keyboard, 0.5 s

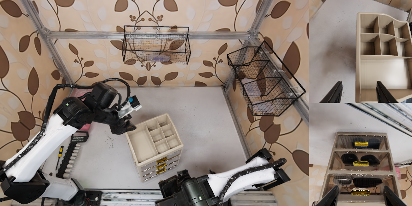R 56 677 170, -25 79 56, -91 1 -41, 70. L -101 560 353, 58 78 26, 41 -1 -91, 52. Camera 883, -1 78 63, 100 1 0

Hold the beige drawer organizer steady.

R> a15 r4 w32 e1 j1 L> d14 f25 w9 x10
